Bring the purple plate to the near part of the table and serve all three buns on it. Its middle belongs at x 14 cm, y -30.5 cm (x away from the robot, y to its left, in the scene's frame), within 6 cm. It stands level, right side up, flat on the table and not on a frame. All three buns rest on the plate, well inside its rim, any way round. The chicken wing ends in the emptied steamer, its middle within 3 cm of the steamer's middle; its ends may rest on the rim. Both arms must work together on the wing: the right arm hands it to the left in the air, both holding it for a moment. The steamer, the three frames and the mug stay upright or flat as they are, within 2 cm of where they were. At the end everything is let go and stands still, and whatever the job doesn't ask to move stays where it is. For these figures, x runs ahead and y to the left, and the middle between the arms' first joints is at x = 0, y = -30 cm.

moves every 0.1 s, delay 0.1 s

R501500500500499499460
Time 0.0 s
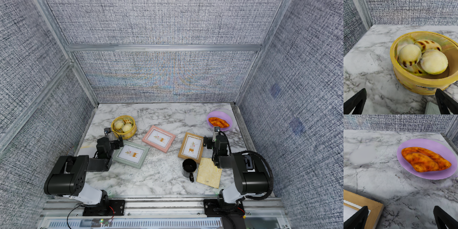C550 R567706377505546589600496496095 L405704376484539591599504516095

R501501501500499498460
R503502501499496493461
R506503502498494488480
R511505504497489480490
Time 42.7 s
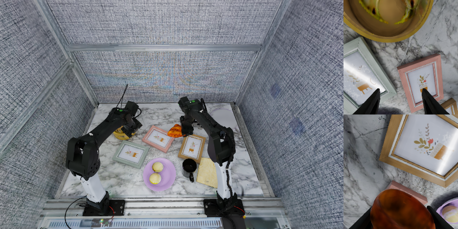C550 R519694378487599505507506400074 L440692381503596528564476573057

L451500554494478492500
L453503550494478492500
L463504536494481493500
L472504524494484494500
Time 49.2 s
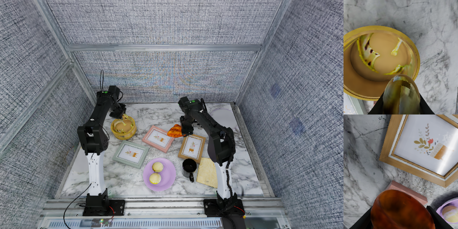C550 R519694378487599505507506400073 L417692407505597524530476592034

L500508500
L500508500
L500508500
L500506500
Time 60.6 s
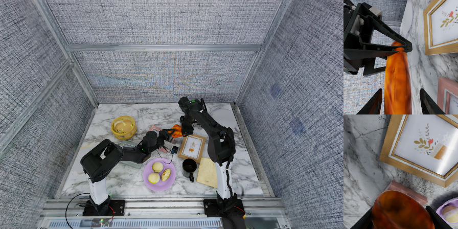C550 R519694378487599505507506400071 L503691374572522565490597478041

L505497502502500500478
L505497501501500500486
L505497501501500500487
L503497500501500500487
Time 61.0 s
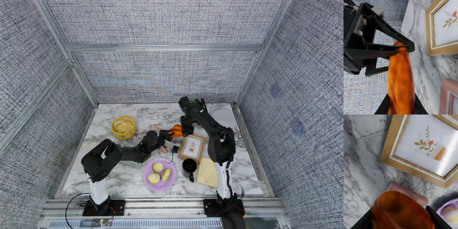C550 R520694379488599506507507400071 L504690375572522566490597479023

L502497500501500500487
R498500499 L502497500
R498500499 L502497500
L502497499
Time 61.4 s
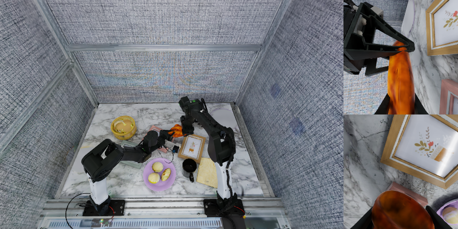C550 R520694379488599506507507400071 L504690375572522566490597479023

L502497499
L501497499
L501497500
L501498500
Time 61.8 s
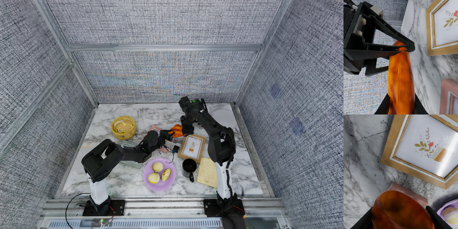C550 R520694379488599506507507400071 L504690375572522566490597479023

L501497500
L501498500
L501498500
L501498500
L501498500
L501498500
L501498500
L501498500
L501498499
L501498499
L501498499
L501498500
L501498499
L501498499
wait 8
R499500500500500500525
R499500500500500500525
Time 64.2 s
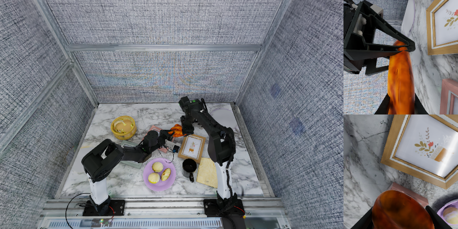C550 R520694379488599506506507400072 L504690375571522567489597479023

R500493499500500500521
R508487502 L496503503
R518474503502501497500 L488504506498496501490
R524464503503501497500 L483505507497494502490
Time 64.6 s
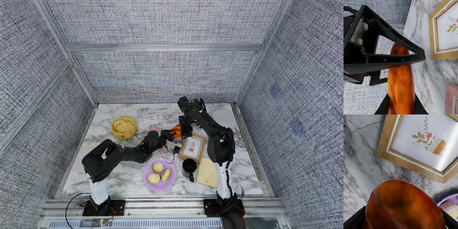C550 R517693377485599504508505400095 L506688374574519564490598482023

R541466501505501498500 L469506508495491505490
R556471500507501499500 L455505509493487506490
R565479500508501498500 L431503513490482508490
R562486503509500497500 L417502515488478510490
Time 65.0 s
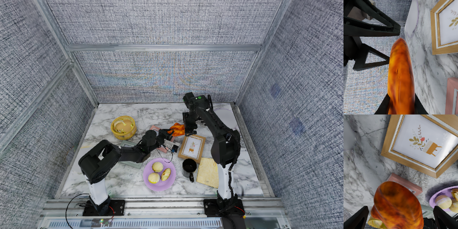C550 R524683376481598506506508400095 L501686375571520567491598482023

R543494507509498497500 L407506516485475511490
R531499509507498496500 L403513514483474512490
R521500511506498496500 L401522511480474513490
R517499511506499495500 L399528508477474513490
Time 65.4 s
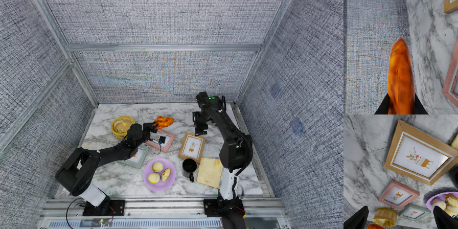C550 R535680374479597510505512401095 L475678382554525580492597475023

R516499509505500495500 L399531506476475513490
R517499509505500495500 L401528505477475512490
R517499508505501495500 L404522505478476511490
R517499508505501495500 L406518503479477510490
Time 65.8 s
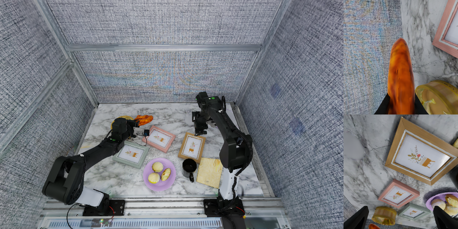C550 R535681375478597511507513401095 L445681388529542586492590458023

R516498507504501495500 L415517500481479508490
R512498506503501495500 L424518497481481506490
R507499504502500496500 L443522494482486505490
R503499502 L456525493483489504490
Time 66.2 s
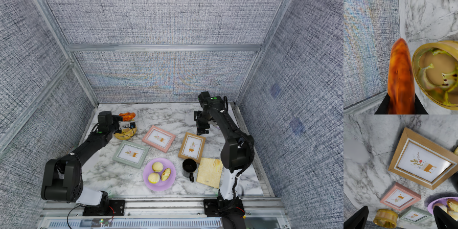C550 R538680376482597514507515401095 L420678393509552585497586449023

R501499502 L472527490485492503490
L480526488487494502490
L486522489489495501490
L487519490491495501490
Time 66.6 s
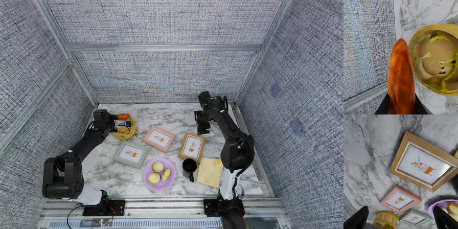C550 R539681377483598515507516402095 L413681393503557582498582443023

R499499501 L489517491492496501490
R499499501 L489516491492496501490
L489517491492496501490
L489517491492496501490
L490515492493496501490
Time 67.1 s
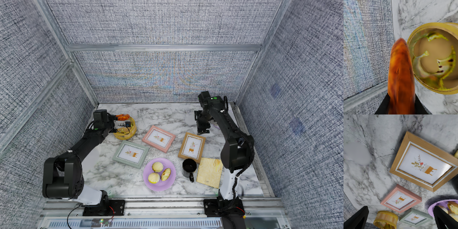C550 R539680377483597515507516402095 L413681393503558581498581442023

L494511494495497501490
L497507496497499500490
L499503498
hold
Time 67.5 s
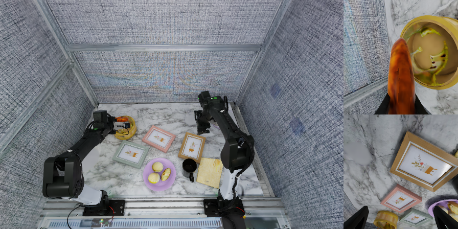C550 R539680377483597515507517402095 L410685391500563578499578437023

hold
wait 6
L501509502
L501518505
L501532508
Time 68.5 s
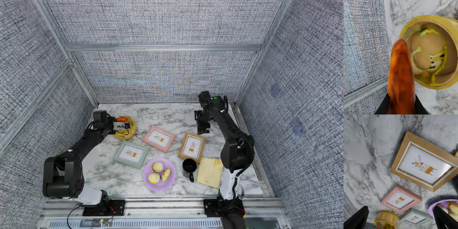C550 R539680377483597515507517402095 L410686391500563577500577437023

L501540511
L501536513
L501527515504500500490
L501514514506500500490
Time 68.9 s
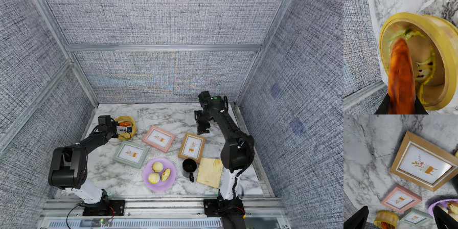C550 R539680377483597515507516402095 L410700392500567574500574433023

L501507512506500501490
L501502508505500501490
L501501505503500500490
L500501502502499500516
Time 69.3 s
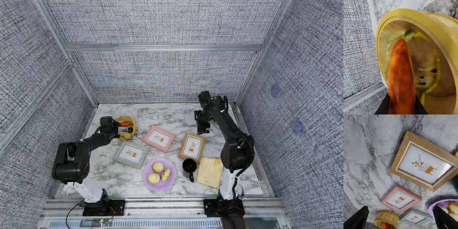C550 R539680377483597515507516402095 L410704396500564577500577436023

L501500501502500500516
L501500500501500500512
L501502499
L501502499
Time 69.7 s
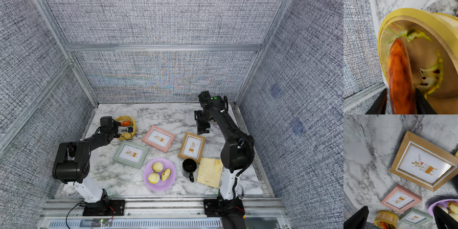C550 R539680377483597515507516402095 L410703396500563578500578437038

hold
hold
hold
L500497493
L500494487
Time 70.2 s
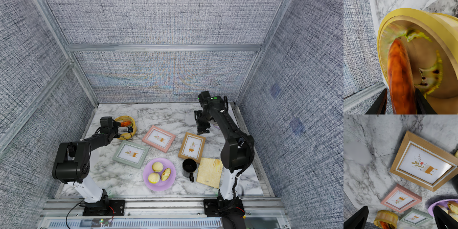C550 R539680377483597515507516402095 L410704396500563578500578437038

L500487478
L500476474
L500471470
L500472469
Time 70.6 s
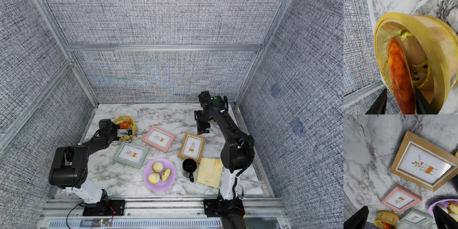C550 R539680377483597515507516402095 L410702390500563578500578437038

L500470469
L500467468
L500471473
L499478478497500500500
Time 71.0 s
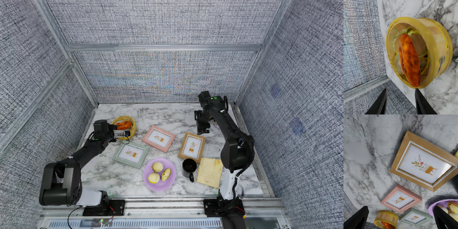C550 R539680377483597515507516402095 L411691382500561580500580439038

L499489486496500500500
L499493492497500500500
L499491496
L499488498
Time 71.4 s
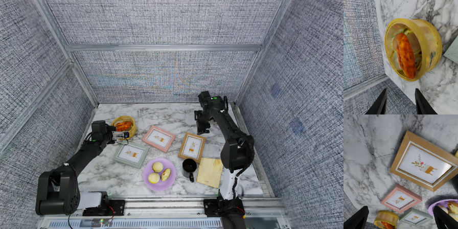C550 R539680377483597515507516402095 L411690378500563577500577437038

L499487499
L498486500
L499487500
L499492500
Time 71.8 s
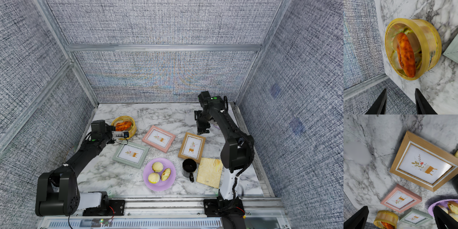C550 R539680377483597515507516402095 L411689378500564577500577436038

L500498499
hold
hold
hold
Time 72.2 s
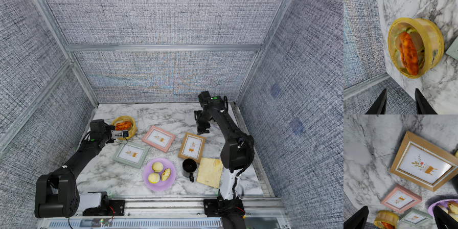C550 R539680377483597515507516402095 L410687378500563578500578437038

hold
hold
hold
hold
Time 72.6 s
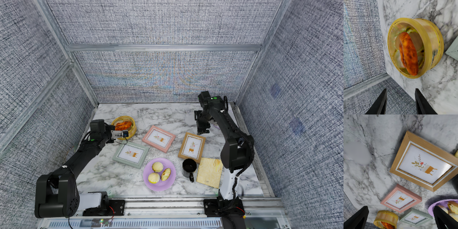C550 R539680377483597515507516402095 L410687378500563578500578437038

hold
hold
hold
hold
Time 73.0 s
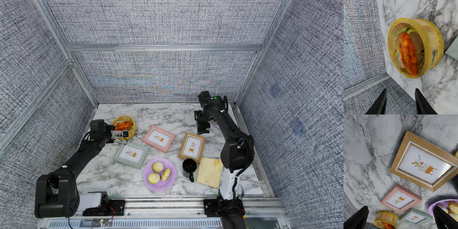C550 R539680377483597515507516402095 L410687378500563578500578437038

hold
hold
hold
hold
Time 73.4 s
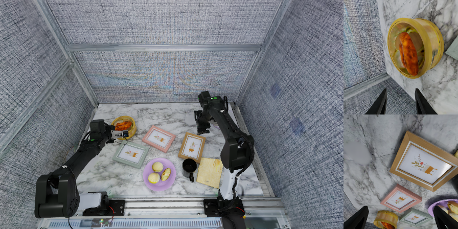C550 R539680377483597515507516402095 L410687378500563578500578437038

done
